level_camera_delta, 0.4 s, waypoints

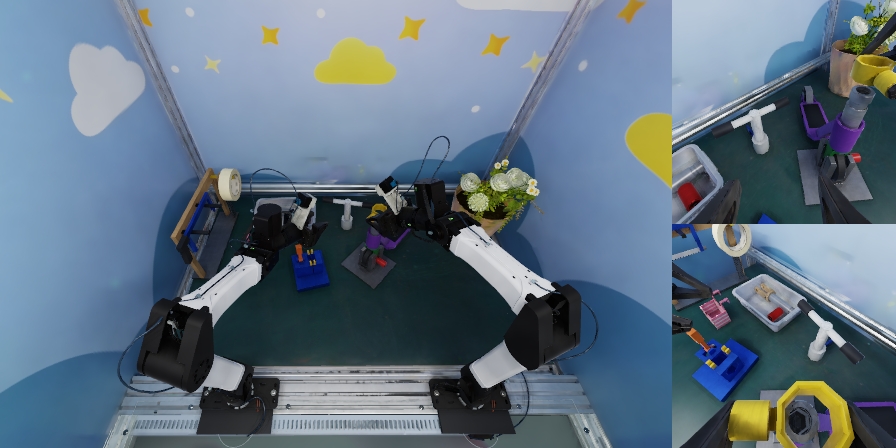R 123 592 546, -64 50 58, 67 1 74, 69. L -51 616 544, 66 27 70, 73 0 -69, 57. Camera 870, 0 76 65, 100 0 0

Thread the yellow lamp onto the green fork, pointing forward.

R498502499501500500493 L500500500500500501501
